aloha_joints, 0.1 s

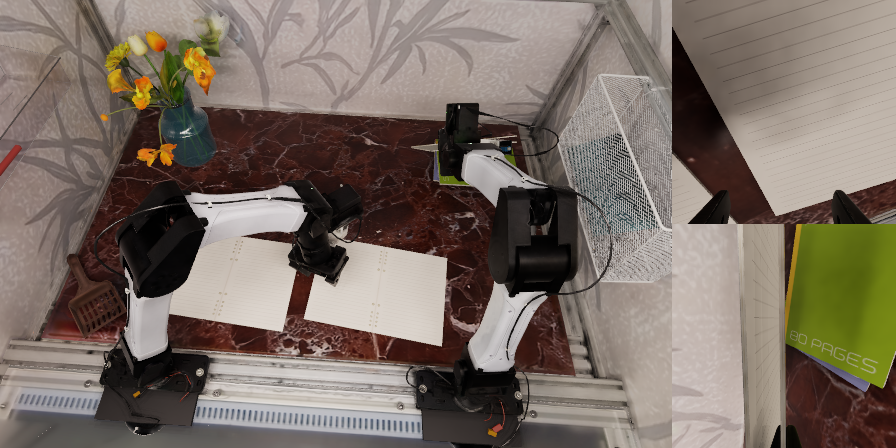R joints 6 109 77 -12 14 85, 519 -287 136, 73 -15 -66, -68 -15 -72, 2. L joints -52 113 82 -57 8 -29, 208 -5 54, -10 -12 -99, -38 -91 15, 61. Camera -162 -43 860, 53 2 -85, 6 -100 2
[-0.900, 1.979, 1.436, -0.989, 0.148, -0.510, 0.64, 0.106, 1.901, 1.347, -0.206, 0.236, 1.486, 0.02]

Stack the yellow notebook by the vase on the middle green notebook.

[-0.900, 1.979, 1.436, -0.989, 0.148, -0.510, 0.65, 0.074, 1.964, 1.413, -0.144, 0.349, 1.555, 0.00]
